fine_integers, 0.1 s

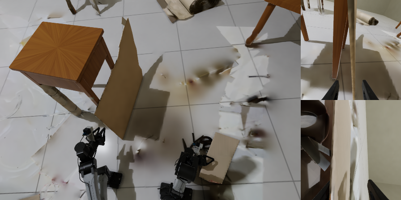R 228 -422 47, 26 -93 -26, -8 -29 95, 56. L 252 274 258, 97 -5 -25, 1 -97 23, 39. Camera 24 -176 1267, 42 17 -89, 20 -98 -9
22807,-42219,4667,18397,1093,2981,5599,25193,27368,25803,23400,2235,18035,3853

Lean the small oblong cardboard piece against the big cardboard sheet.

22811,-42294,4760,18310,1099,2978,1320,25197,27380,25784,23393,2252,18031,3970
